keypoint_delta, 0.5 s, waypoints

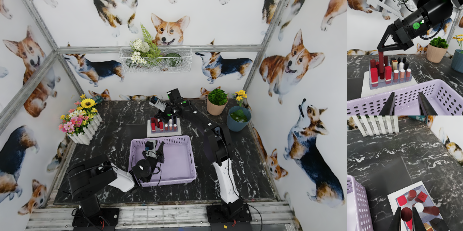R -97 725 601, -74 63 23, 30 1 95, 15. L -73 736 427, 30 -1 95, 94 -14 -30, 31. Camera 889, 0 77 64, 100 0 0

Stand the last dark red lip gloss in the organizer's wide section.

R502502498502496518493495490 L500500500504500499496501501
